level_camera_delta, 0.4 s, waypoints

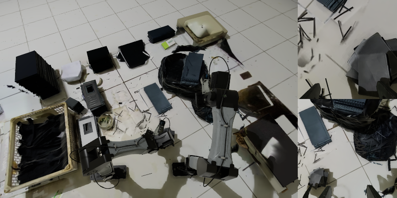R 246 669 377, -1 89 46, 100 -1 4, 49. L 31 916 275, 13 84 52, 93 8 -36, 83. Camera 987, -2 87 50, 100 2 0

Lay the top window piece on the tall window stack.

R500500500500500500501 L527494483498505492501
